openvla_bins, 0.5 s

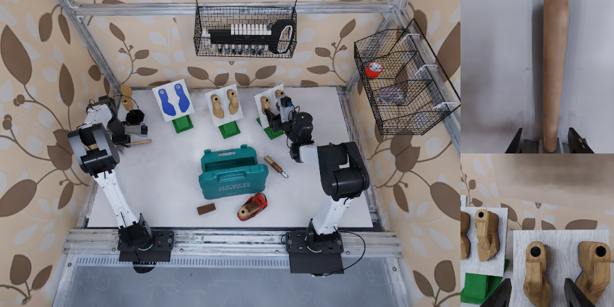R 169 -180 963, -47 -71 52, 88 -43 20, 52. L -463 -52 1083, 1 44 90, 18 88 -44, 42. Camera 947, -2 -47 -88

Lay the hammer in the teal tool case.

128 128 128 128 128 128 142 128 128 128 128 128 128 113
